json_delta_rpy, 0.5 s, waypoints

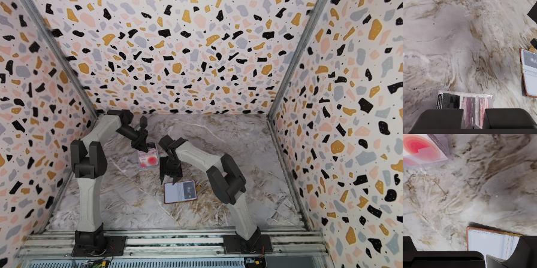R 247 45 60, -6 36 -93, 12 -92 -36, 52. L 423 176 71, -8 -70 -71, -90 -25 35, 1. Camera -123 -90 870, 64 -3 -77, -2 -100 2

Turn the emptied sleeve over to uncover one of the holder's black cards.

{"right": {"rotation": {"roll": 0.1, "pitch": 0.1, "yaw": 0.0}, "grip": 0.70}, "left": {"position": {"x": 2.2, "y": 2.0, "z": -1.4}, "rotation": {"roll": 0.6, "pitch": 0.3, "yaw": -0.5}, "grip": 0.08}}
